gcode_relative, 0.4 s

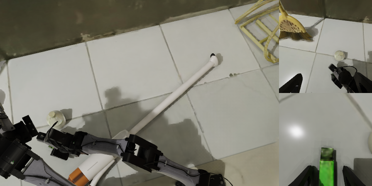R 260 350 15, 25 52 -82, 91 -42 1, 55. L 240 400 369, 70 23 -67, 32 -95 0, 92. Camera -104 52 1204, 43 -7 -90, -16 -99 0

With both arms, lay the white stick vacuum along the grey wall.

T1 G91 G1 X-5.8 Y-27.7 Z33.2 A-0.4 B2.1 C-4.5 S54.9
